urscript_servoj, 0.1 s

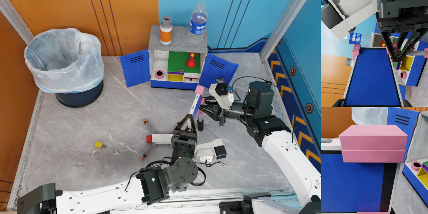R joints 5 75 52 -8 -55 -25, 333 -139 242, 42 86 -29, 89 -45 -1, 26. L joints -76 92 63 23 -57 74, 244 -83 289, 95 -31 -7, -12 -16 -98, 60. Camera 2 18 860, 47 -3 -88, -5 -100 0
servoj([0.0793, 1.3025, 0.9010, -0.1356, -0.9638, -0.4380]) # right
rq_move(184) # right
servoj([-1.3261, 1.6059, 1.0936, 0.3939, -1.0031, 1.2867]) # left
rq_move(91) # left

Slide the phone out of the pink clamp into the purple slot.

servoj([0.0824, 1.3021, 0.8955, -0.1287, -0.9548, -0.4264]) # right
rq_move(191) # right
servoj([-1.3758, 1.5411, 1.0362, 0.3700, -1.0492, 1.2593]) # left
rq_move(100) # left
